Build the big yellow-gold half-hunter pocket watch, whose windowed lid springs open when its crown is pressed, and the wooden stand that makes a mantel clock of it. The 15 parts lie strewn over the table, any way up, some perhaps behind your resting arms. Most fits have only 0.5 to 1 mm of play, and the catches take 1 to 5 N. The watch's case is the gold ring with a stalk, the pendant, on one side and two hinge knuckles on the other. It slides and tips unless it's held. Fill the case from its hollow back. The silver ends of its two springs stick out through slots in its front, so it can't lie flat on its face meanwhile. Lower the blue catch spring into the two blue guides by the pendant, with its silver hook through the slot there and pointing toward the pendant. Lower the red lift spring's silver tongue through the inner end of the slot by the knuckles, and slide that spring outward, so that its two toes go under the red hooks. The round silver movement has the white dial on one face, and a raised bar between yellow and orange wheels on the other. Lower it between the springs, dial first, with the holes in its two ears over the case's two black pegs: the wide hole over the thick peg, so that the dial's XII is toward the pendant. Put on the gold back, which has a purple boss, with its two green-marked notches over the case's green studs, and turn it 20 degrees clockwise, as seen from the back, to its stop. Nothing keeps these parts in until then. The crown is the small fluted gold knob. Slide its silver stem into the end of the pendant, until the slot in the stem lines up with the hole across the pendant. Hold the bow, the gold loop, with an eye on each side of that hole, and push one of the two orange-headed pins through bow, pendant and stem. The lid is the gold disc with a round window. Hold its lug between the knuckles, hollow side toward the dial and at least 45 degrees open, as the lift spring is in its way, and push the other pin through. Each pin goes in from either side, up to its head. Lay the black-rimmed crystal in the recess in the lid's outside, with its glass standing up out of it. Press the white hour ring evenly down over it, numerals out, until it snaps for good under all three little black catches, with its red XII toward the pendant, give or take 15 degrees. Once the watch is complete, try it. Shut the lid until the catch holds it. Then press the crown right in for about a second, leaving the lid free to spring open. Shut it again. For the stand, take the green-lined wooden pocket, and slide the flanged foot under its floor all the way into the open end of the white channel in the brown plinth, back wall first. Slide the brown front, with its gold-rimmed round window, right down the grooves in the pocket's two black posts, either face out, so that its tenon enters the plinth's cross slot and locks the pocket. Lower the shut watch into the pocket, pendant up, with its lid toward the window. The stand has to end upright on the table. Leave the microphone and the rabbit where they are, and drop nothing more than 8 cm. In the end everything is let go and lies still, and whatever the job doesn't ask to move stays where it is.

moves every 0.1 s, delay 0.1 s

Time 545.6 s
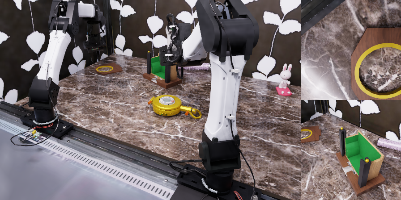C528 R516586496482531593598499519030 L430618570492599514590501544027

L501497502
L501497501
L501498501
L501498501
L501498501
L501498501
L501498501
L501498501
L501498501
L501498501
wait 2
L502503506503500499500
L502508511505500499500
L501517509504500499500
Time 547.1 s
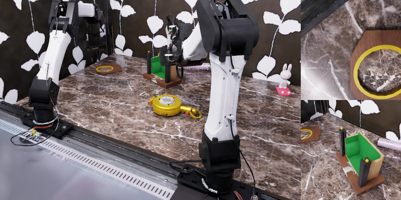C528 R516586496482531593598499519030 L431618572493598516590499544027

L500525504
L499523500499501500500
L498520500
L498519500
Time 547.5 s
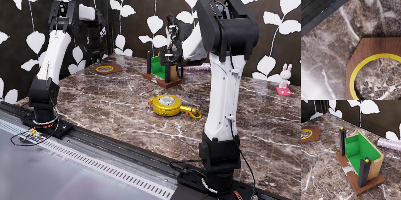C528 R516586496482531593598499519030 L431622573493598519590498544027

L498522497497500500500
L497521495496500500500
L498520496497500500500
L498523495496500500500
